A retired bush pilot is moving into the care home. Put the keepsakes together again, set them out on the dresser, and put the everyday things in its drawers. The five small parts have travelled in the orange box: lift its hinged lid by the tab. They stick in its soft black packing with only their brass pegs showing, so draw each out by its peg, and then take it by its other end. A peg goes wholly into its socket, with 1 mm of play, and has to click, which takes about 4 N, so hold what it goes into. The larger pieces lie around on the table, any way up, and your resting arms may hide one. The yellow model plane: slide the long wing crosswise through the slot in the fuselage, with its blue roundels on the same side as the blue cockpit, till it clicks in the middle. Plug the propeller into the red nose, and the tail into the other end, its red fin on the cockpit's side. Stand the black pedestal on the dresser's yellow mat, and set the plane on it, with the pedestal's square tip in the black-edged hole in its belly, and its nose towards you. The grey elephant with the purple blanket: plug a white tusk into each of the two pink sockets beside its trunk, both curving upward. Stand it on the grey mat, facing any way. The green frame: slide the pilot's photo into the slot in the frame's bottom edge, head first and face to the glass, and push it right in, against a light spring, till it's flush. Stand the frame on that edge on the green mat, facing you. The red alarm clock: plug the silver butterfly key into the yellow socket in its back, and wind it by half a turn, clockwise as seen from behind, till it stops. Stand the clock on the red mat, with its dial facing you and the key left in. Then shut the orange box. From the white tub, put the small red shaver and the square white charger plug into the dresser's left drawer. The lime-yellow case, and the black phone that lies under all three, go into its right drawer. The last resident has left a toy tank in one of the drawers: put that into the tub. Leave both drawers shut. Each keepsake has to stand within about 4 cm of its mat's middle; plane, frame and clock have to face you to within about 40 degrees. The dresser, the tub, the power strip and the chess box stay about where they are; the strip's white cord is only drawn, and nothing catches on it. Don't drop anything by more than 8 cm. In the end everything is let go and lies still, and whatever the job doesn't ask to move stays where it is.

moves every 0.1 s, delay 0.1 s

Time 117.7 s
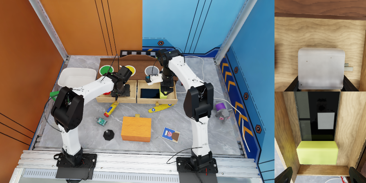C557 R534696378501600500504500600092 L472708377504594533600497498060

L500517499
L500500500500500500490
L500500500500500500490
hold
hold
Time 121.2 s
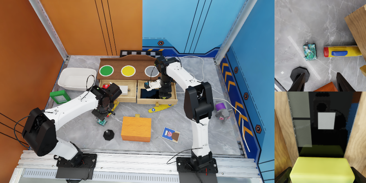C557 R533706376502600499502501600092 L448701341481596518557496582053

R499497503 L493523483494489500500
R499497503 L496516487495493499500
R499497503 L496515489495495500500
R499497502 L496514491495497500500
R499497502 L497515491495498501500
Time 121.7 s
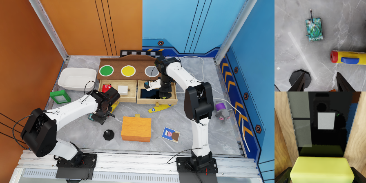C557 R533706376502600499502501600092 L445708339480597515547496588053

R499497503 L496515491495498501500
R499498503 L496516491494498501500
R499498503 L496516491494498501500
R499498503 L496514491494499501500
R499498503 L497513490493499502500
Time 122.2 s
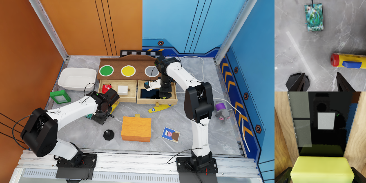C557 R533706376502600500502500600092 L445711339481597516546494589053

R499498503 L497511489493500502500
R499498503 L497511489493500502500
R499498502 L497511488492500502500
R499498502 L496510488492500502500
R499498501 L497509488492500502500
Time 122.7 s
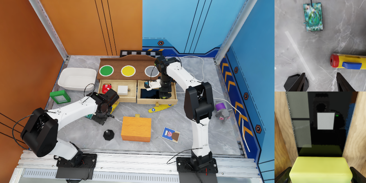C557 R533706376502600500502500600092 L445712339482597517545493589053

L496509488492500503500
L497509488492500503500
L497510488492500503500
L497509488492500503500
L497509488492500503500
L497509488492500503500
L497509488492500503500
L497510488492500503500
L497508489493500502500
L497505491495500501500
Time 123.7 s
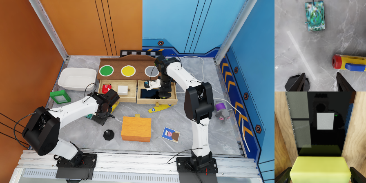C557 R533706377502600501503499600092 L445713339481597514545496589053

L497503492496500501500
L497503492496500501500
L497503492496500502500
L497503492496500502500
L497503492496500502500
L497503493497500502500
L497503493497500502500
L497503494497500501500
